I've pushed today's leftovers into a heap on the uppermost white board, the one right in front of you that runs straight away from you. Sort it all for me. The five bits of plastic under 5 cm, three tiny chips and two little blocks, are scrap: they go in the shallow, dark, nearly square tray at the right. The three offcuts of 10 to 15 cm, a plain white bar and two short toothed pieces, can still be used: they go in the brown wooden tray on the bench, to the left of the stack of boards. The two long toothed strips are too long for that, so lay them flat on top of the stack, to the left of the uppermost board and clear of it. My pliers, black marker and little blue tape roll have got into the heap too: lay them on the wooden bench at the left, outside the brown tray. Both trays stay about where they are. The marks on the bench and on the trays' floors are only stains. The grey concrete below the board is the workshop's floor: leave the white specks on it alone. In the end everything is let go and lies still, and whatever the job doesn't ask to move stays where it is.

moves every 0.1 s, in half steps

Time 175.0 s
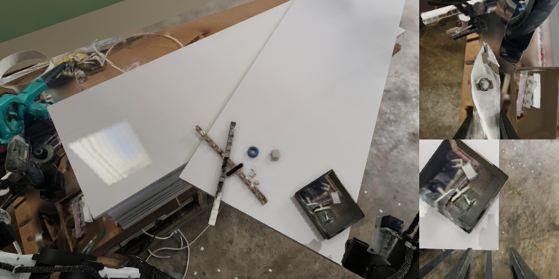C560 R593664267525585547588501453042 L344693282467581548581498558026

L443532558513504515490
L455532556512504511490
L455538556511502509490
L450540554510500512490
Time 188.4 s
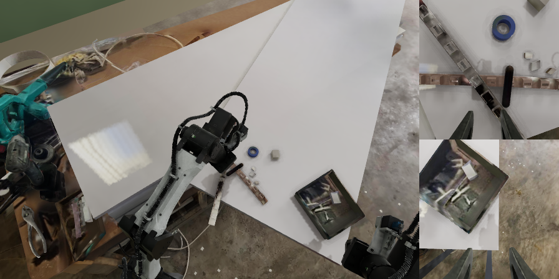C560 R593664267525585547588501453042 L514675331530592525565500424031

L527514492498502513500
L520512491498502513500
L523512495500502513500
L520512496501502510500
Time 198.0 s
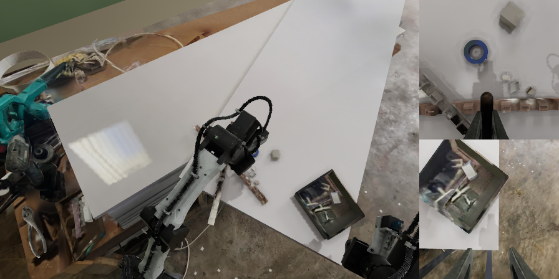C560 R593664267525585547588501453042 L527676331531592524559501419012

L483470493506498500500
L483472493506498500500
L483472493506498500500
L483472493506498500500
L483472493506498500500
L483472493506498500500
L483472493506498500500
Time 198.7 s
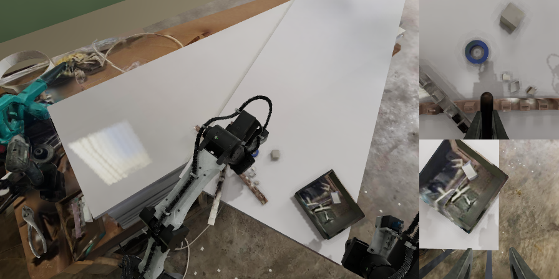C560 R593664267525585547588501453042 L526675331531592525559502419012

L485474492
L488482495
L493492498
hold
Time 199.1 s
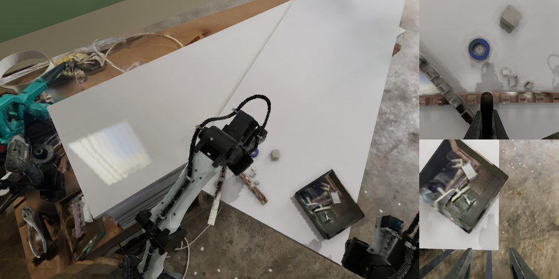C560 R593664267525585547588501453042 L525672329531591527559503420012

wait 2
L485500500
L473500500
L442500497498496501500
L426500498500492500500
L440500504501494497500
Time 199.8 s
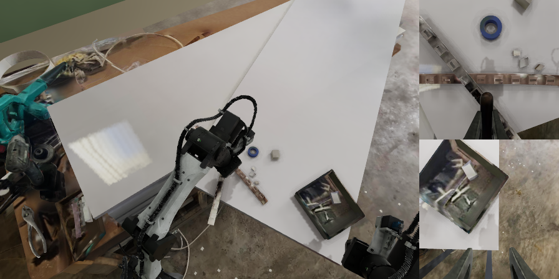C560 R593664267525585547588501453042 L513672327527593526563503423012

L446498509505494496500
L447502512505492494500
L434508510501490496500
L456504512501492496500
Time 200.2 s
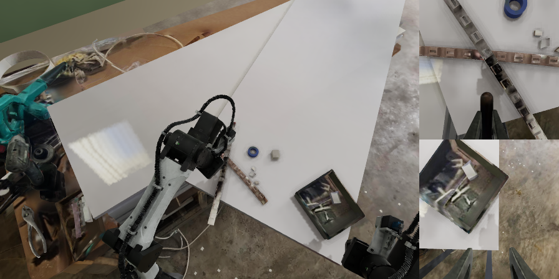C560 R593664267525585547588501453042 L501671327524593529570504428012

L457502509503494495500
L452506507500494494500
L434510502498490494500
L450504507500492494500
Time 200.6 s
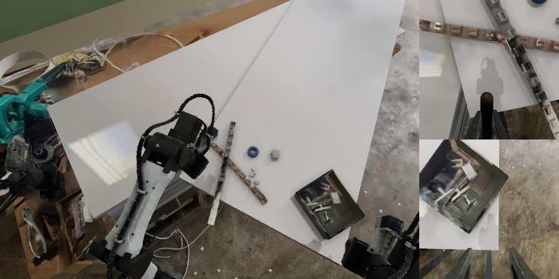C560 R593664267525585547588501453042 L489670326522593531575504434012

L454504506500492494500
L451506505498492494500
L435512501496490495500
L449510504496492495500
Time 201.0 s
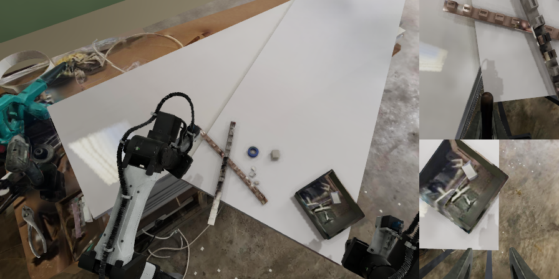C560 R593664267525585547588501453042 L478669327519592534581504442012

L451510497494492495500
L448512493494492494500
L432516490490488495500
L448516489491492497500
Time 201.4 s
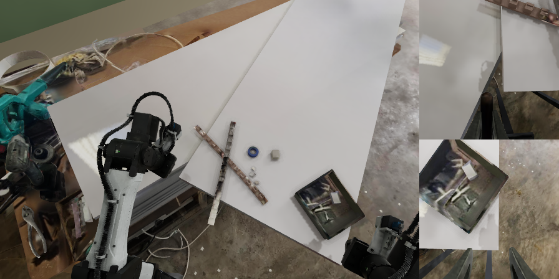C560 R593664267525585547588501453042 L466668327516592536587504450012

L451514484492494494500
L448518481490492495500
L430518478489488493500
L449516485492492494500
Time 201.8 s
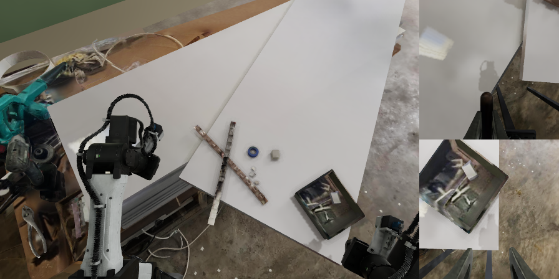C560 R593664267525585547588501453042 L454668325513592537591504459012

L452518481491492492500
L450518480493492492500
L436518476495486491500
L452516481496490493500
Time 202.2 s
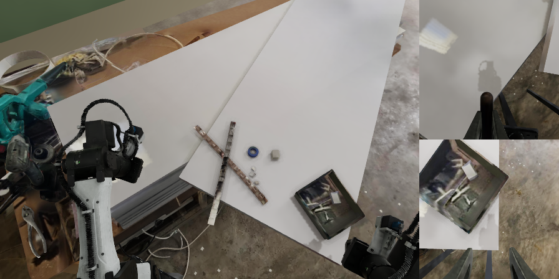C560 R593664267525585547588501453042 L443668322509592538595504469012

L456516480496492493500
L452518481497492490500
L434520477497486490500
L452520481495492491500
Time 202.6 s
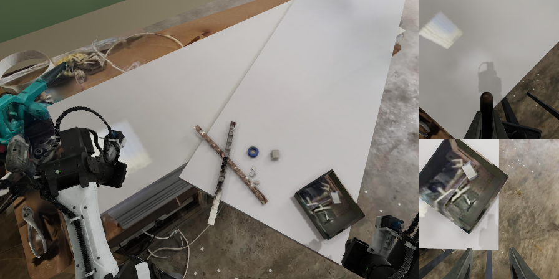C560 R593664267525585547588501453042 L431668318504592539598504480012

L457518482498494492500
L454518479497492490500
L439518473497486490500
L456518480497490490500
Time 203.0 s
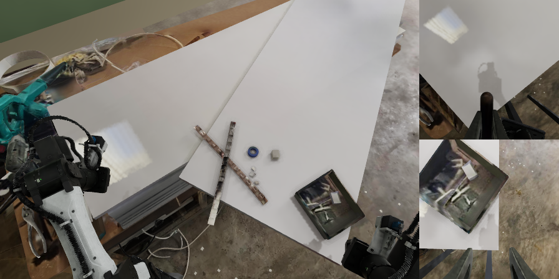C560 R593664267525585547588501453042 L420668314500592540599504490012

L459518482497492490500
L454520479499492490500
L437522472499486490500
L454522481499492490500
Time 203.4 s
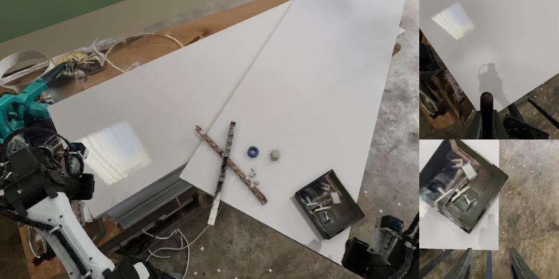C560 R593664267525585547588501453042 L410668308495591540600505501012

L455524485499492490500
L449526485498492488500
L432528477498486488500
L446528488498490488500
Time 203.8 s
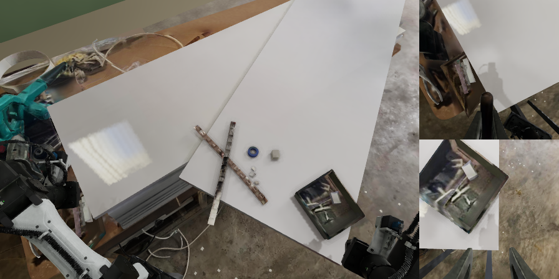C560 R593664267525585547588501453042 L401669302491592539599505511012

L447524491499492490500
L440518489501492491500
L423518482503486491500
L440520489503490491500
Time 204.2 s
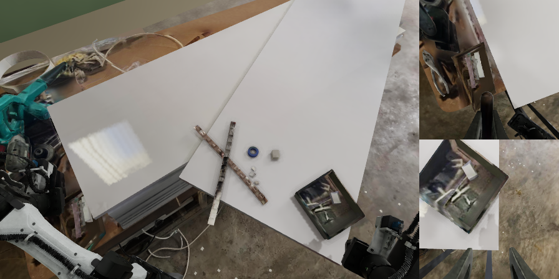C560 R593664267525585547588501453042 L391670297487592537598505521012

L441522491503492489500
L434520491503492491500
L419520483503486491500
L440524489501490489500
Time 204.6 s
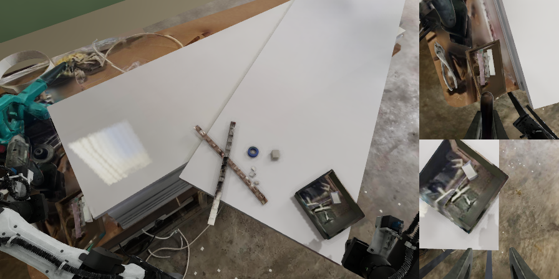C560 R593664267525585547588501453042 L381671292484592536595505530012

L441534493502492487500
L437540493502492487500
L422550485502486485500
L439546492502490487500
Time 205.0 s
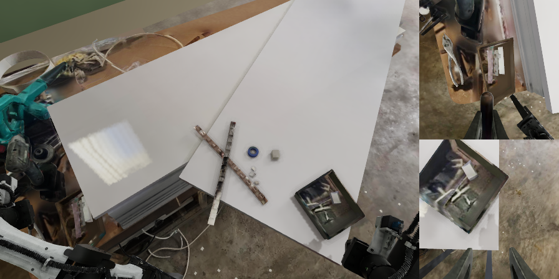C560 R593664267525585547588501453042 L372674288484593533592503538012

L444556501502492485500
L441564506502490485500
L428580506499486484500
L437570507500488485500
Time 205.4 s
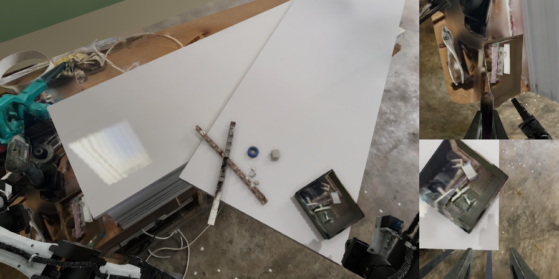C560 R593664267525585547588501453042 L365682286489595530591497542012

L443576512500486485500
L447580512500484487500
L443596514500480485500
L453590511498484486500
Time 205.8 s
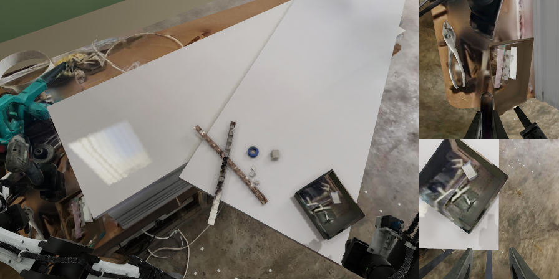C560 R593664267525585547588501453042 L360689288490595529588495547012

L458602507498484486500
L460602506498484488500
L458610507499484490500
L454616508499484490500
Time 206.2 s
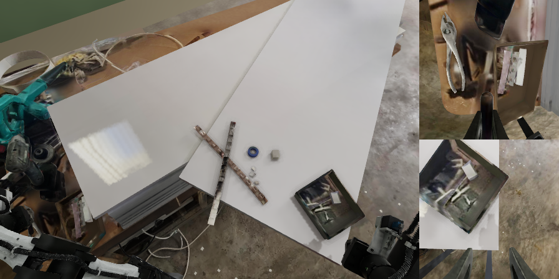C560 R593664267525585547588501453042 L356699288492596527585493552012

L456620506497486490500
L458622505498490492500
L461620504498492492500
L463620503498494492500
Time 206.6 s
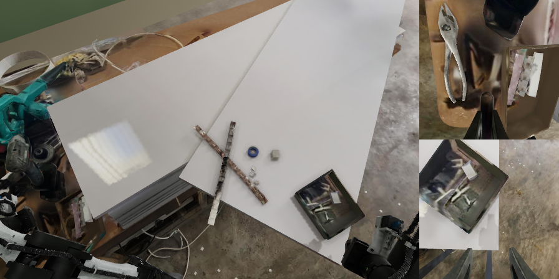C560 R593664267525585547588501453042 L351711288492596525583493555012

L469622501500494494500
L477624501500494492500
L483624499498496492500
L483622499498496494500
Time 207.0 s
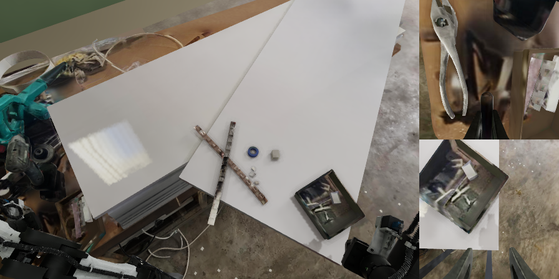C560 R593664267525585547588501453042 L349724288492597524583493555012

L489624499500496494500
L496620499500496494500
L496610499500496494500
L498586501500496494500
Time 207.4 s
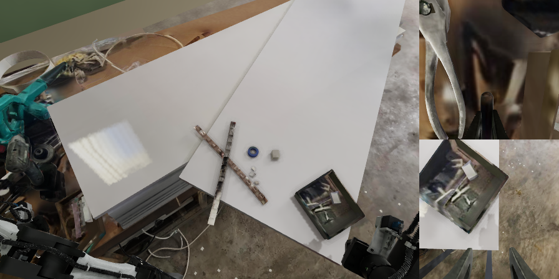C560 R593664267525585547588501453042 L348735288492597524583493556012

L498578501500496494500
L502576499500496494500
L508578498500496492500
L513558507503498491500
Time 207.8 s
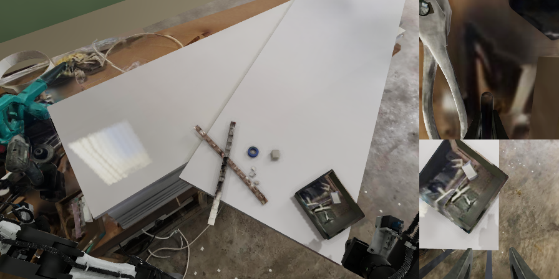C560 R593664267525585547588501453042 L347738288490597524583494556012

L513534515508500493500
L511526515508500493524
L513528515508500491523
L515528514508498491515
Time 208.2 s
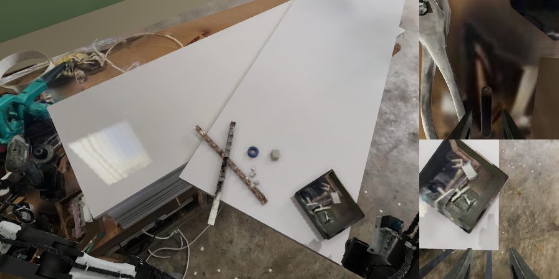C560 R593664267525585547588501453042 L346739289490596524583495556034

L514528512508498491500
L514528512508498491500
L514528512506500492500
L514528512506500492500
L514528512506500492500
L514528510506498492500
L514528510506498492500
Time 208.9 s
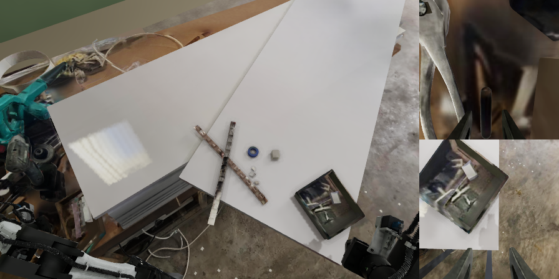C560 R593664267525585547588501453042 L347739289490596525583494556034

L513526508506498492500
L511524509506498492500
L511524509506498492500
L511524509504500492500
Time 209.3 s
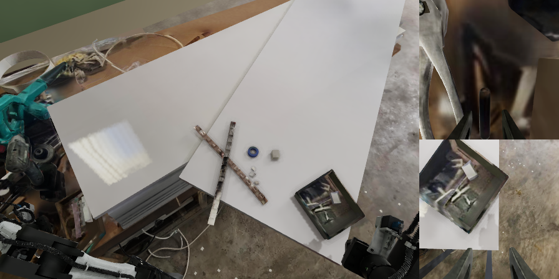C560 R593664267525585547588501453042 L347739289490596526583494556034

L511524509504500492500
L511524507504500492500
L511524507504498492500
L511524507504498492500
L511524507504500492500
L511524507504500492500
L511524507504500492500
L518498505504500492500
L524474503504500492500
L535430499504500492500
L545386496503500495500
